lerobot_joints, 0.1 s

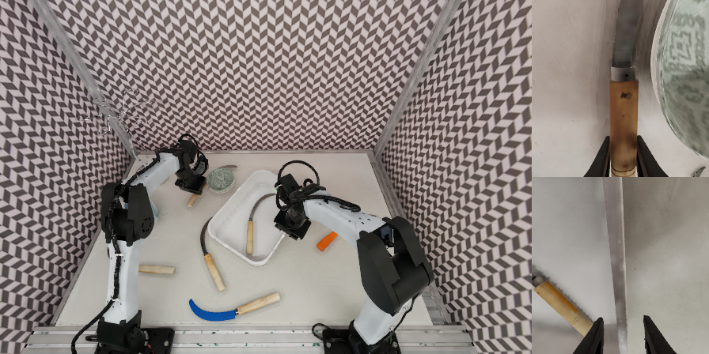R joints 29 102 72 -50 -6 61, 305 -118 79, 9 17 -98, -51 -84 -19, 33. L joints -8 139 119 -61 2 11, 502 231 35, 14 -5 -99, -33 -94 0, 23. Camera -41 -58 798, 63 1 -78, 0 -100 -1
{"right_j1.pos": 28.8, "right_j2.pos": 101.6, "right_j3.pos": 71.6, "right_j4.pos": -49.7, "right_j5.pos": -5.7, "right_j6.pos": 60.8, "right_grip.pos": 35, "left_j1.pos": -8.0, "left_j2.pos": 139.0, "left_j3.pos": 119.2, "left_j4.pos": -61.1, "left_j5.pos": 1.7, "left_j6.pos": 11.4, "left_grip.pos": 24}

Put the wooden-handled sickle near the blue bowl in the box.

{"right_j1.pos": 26.3, "right_j2.pos": 97.8, "right_j3.pos": 78.8, "right_j4.pos": -61.5, "right_j5.pos": -5.7, "right_j6.pos": 60.7, "right_grip.pos": 36, "left_j1.pos": -8.0, "left_j2.pos": 136.1, "left_j3.pos": 128.8, "left_j4.pos": -73.0, "left_j5.pos": 1.8, "left_j6.pos": 11.5, "left_grip.pos": 0}
